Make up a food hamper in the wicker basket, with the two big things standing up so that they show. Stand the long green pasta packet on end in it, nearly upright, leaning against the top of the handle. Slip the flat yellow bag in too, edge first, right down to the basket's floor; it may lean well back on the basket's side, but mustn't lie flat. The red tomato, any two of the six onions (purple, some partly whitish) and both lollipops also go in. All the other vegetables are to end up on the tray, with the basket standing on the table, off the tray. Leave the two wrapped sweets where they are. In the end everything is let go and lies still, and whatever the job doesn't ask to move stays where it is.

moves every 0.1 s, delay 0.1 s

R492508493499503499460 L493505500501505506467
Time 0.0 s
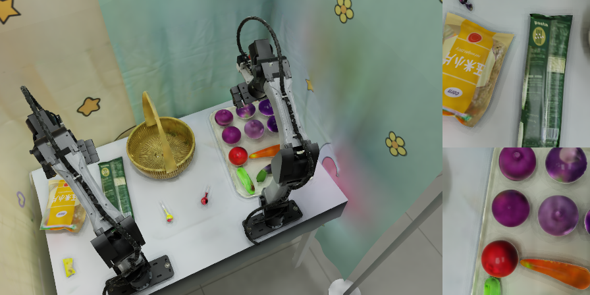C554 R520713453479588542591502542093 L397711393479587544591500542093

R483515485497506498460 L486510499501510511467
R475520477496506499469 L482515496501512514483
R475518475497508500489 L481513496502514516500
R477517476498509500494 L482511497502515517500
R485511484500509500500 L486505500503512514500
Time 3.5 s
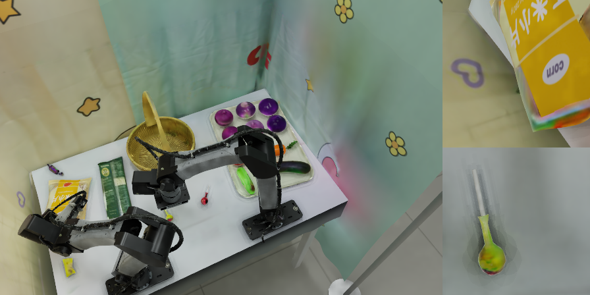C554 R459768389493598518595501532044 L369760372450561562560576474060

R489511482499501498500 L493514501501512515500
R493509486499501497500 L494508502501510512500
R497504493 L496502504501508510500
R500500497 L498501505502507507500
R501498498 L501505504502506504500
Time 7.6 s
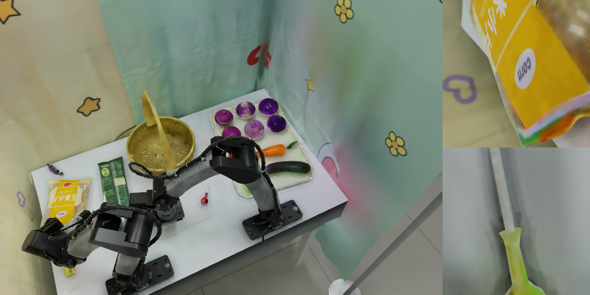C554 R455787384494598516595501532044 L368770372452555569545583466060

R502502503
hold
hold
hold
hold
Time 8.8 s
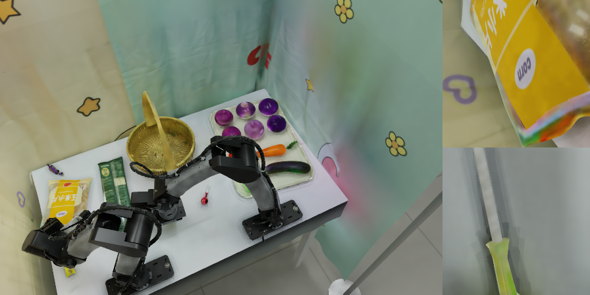C554 R456788385494599516595500532030 L368770372452555569545583466060

R499499500500500500490
R499500500500500500490
R499500500500500500490
R499500500500500500495
R499500500500500500495
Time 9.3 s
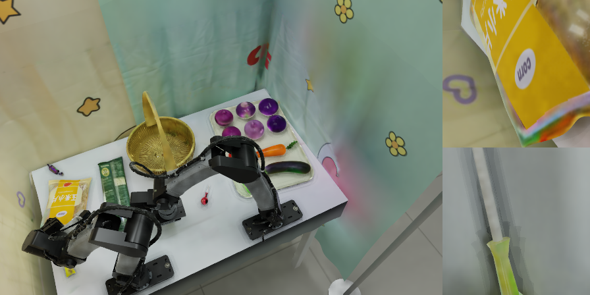C554 R456788385495599516595500532023 L368770372452555569545583466060

R500500500500500500495
R500500500500500500505
R505487503504495499500
R511474506507490498500
R522463518511483498500
R530453528514478501500
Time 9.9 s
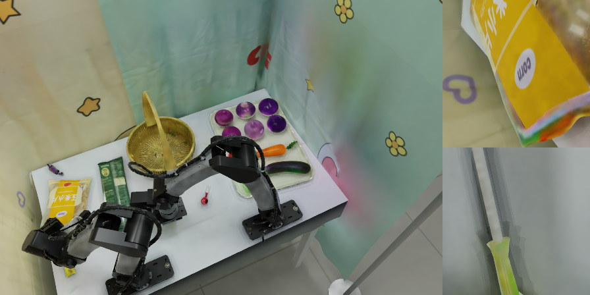C554 R457786386497598518593496537023 L368771372452555569545583466060

R536458533514478501500
R540470536514480499500
R538480535514481497500
R527488524511485497500
R524487524511485498500
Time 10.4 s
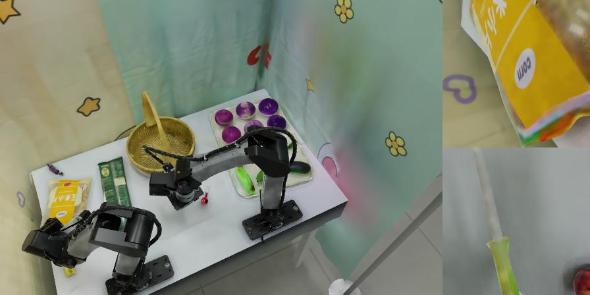C554 R470773397491595528582491556023 L368771372452555569545583466060

R524486527511484499500
R528485531512484500500
R524482536514482501500
R518483538515480502500
R512487534513482501500
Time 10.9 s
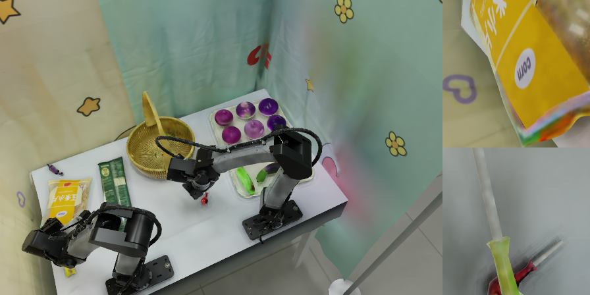C554 R482768409487592537569482570023 L368771372452555569545583466060

R505486536514481502500
R500484539515479502500
R498486535514481503500
R493485537515481503500
R488485538515480503500
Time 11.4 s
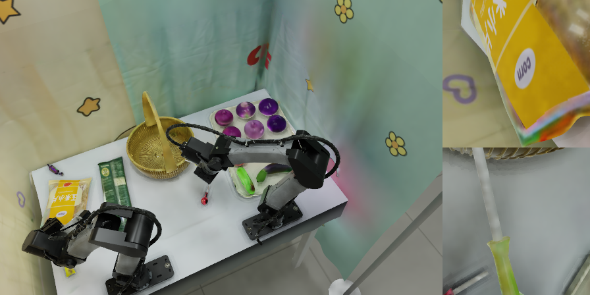C554 R487765422482588544557472578023 L368771372452555569545583466060

R486485538514481504500
R483484539515481504500
R480484540515480504500
R480486538514481503500
R478486540515481503500
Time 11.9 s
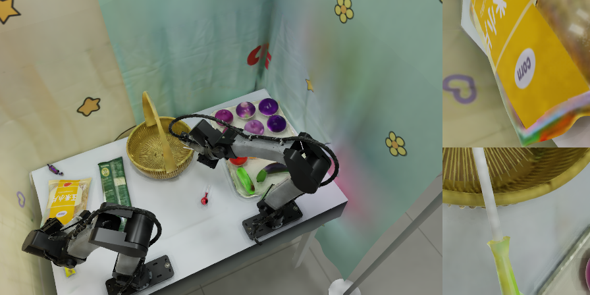C554 R486762438474582552540460583023 L368771372452555569545583466060

R474483542517480503500
R474480539516482505500
R469476540518481505500
R465473542519479505500
R468475534517483505500
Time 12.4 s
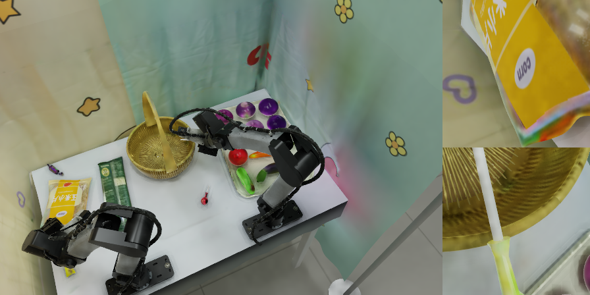C554 R482762450468578555523451584023 L368771372452555569545583466060

R464477532518482505500
R460478531519481504500
R465479527516485505500
R461480526517485504500
R457481524519484504500
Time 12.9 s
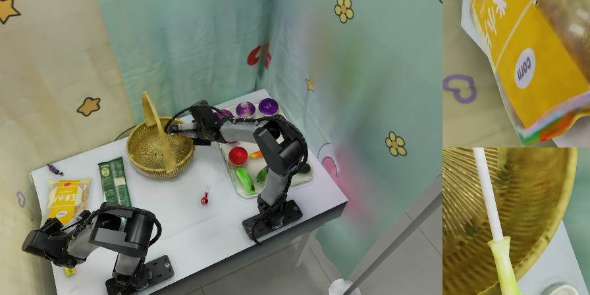C554 R473762461460572557505440580023 L368771372452555569545583466060

R460482520517486505500
R461485516516486504500
R460484511514486505500
R458484510514487505500
R462485508512488505500
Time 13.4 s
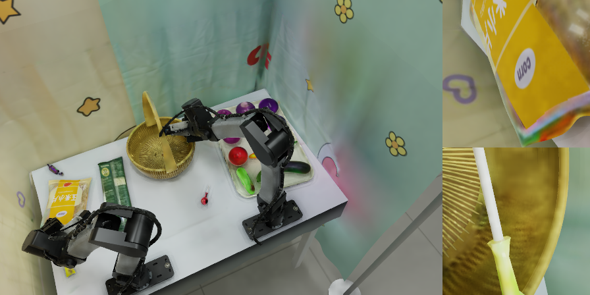C554 R463764467454567558491431572023 L368771372452555569545583466060

R470484505511491506500
R474484504509492506500
R476485503508493506500
R476487503507494505500
R476488502506494505500
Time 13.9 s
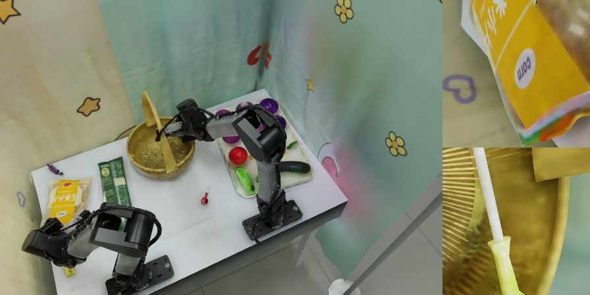C554 R457766469450564558484427567023 L368771372452555569545583466060

R477488501506494505500
R478488501506494506500
R480488501506495506500
R481486501505496506500
R483484501505496507500
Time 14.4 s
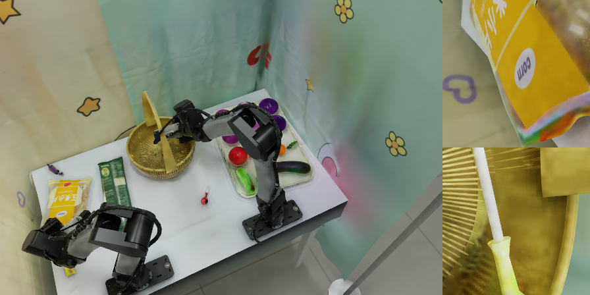C554 R455768470449564557480427565023 L368771372452555569545583466060

R484483500505497507500
R485484500504497507500
R486485499504497507500
R488486500504498506500
R491489501503499505500
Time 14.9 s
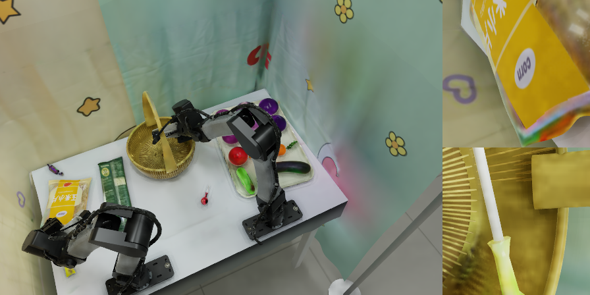C554 R452766470446562558481425563023 L368771372452555569545583466060

R495492501502499503500
R498495501
R500497500
hold
hold
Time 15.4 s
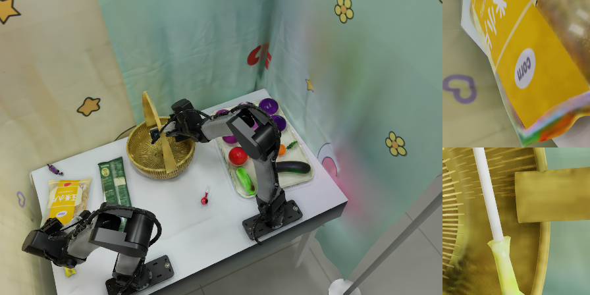C554 R450764470443558558483423561023 L368771372452555569545583466060

hold
R490506503501501501500
R479512506502501502500
R475524508
R479532507
R487532508
R492520508
R494514507501502501500
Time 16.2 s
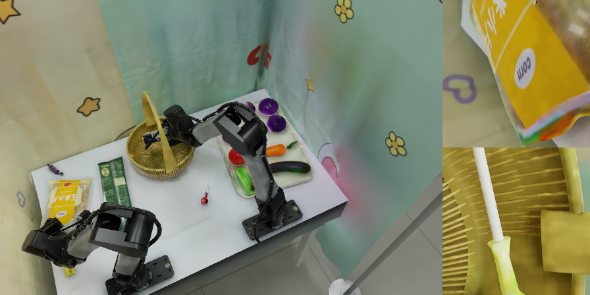C554 R442773471442558557482422560023 L368771372452555569545583466060

R495513506
R496516505
R498516503
R500515502498502499500
R500514502
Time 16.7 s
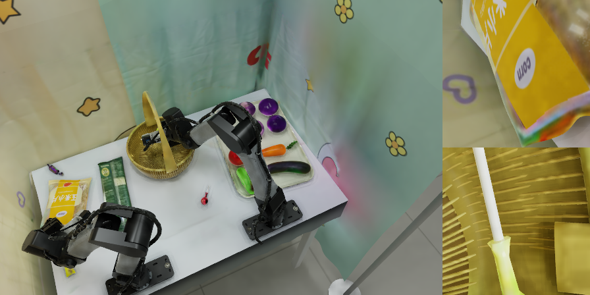C554 R440776473441556558483421560023 L368771372452555569545583466060

R499515503
R500518503498502498500
R501518503498502497500
R501514502499502498500
R502512501
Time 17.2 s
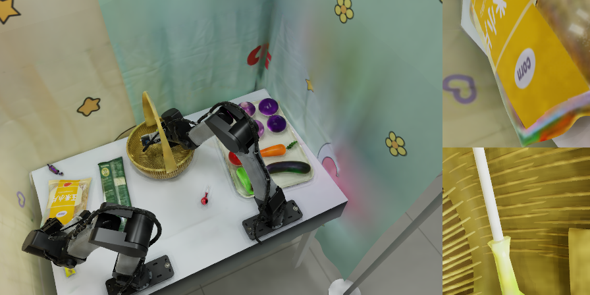C554 R439778474441557558483422560023 L368771372452555569545583466060

R503511500
R503511500
R503511500
R503512500
R503511499
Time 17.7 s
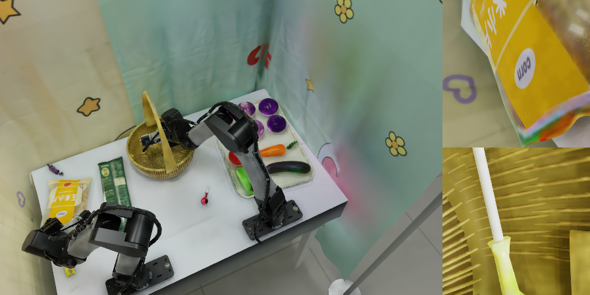C554 R438779474441557558484422560023 L368771372452555569545583466060

R503507499
R502502500
hold
R501502499
R501501499
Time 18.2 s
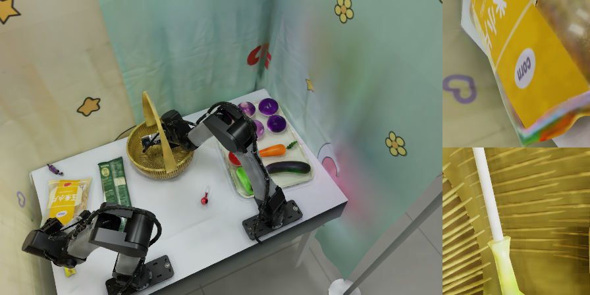C554 R439781474443558558483422561023 L368771372452555569545583466060

R501501499
R501502499
R501502499
R501502499
R501502499
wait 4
R500500500500499500514
R500500500500499500512
R500500500500500500508
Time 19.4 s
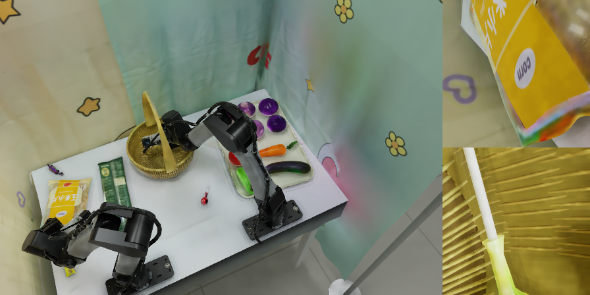C554 R439781474443558558483422561031 L368771372452555569545583466060

hold
hold
hold
R504497495497498498500
R507494490495497496500
R513481481491494495500
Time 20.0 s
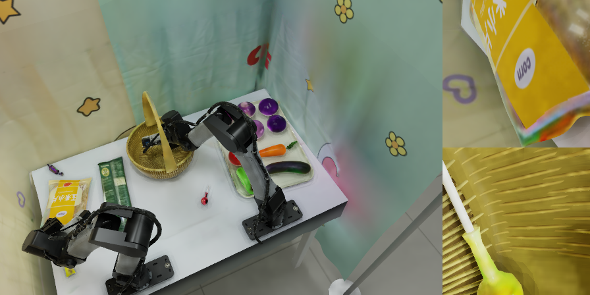C554 R439782473443559558483423562035 L368771372452555569545583466060

R516464475489492495500
R529448476488488497500
R541445478486486498500
R551462481485487496500
R552480478485488495500
